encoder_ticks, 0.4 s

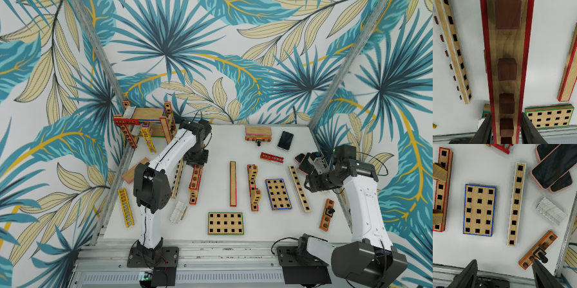R joints -17 67 69 -74 -8 -26, 232 -352 198, 31 5 -95, 17 -98 1, 64. L joints -26 115 111 -86 0 -20, 342 137 161, -1 -1 -100, -11 -99 1, 31. Camera -114 65 896, 62 -2 -78, -1 -100 2
1854,2810,2833,1202,1959,1751,64,1750,3352,3315,1066,2053,1825,31

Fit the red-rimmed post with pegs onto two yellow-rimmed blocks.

1854,2810,2833,1202,1959,1751,64,1754,3296,3217,1122,2050,1839,0
